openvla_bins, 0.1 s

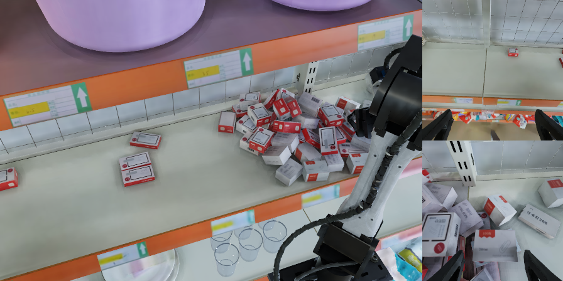R 358 -56 971, -21 -15 97, 96 -20 18, 69. L -447 179 514, -28 -23 93, 94 -28 21, 93. Camera 737, 0 -68 -73

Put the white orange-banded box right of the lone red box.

127 129 130 127 127 128 185 128 128 128 128 128 128 255
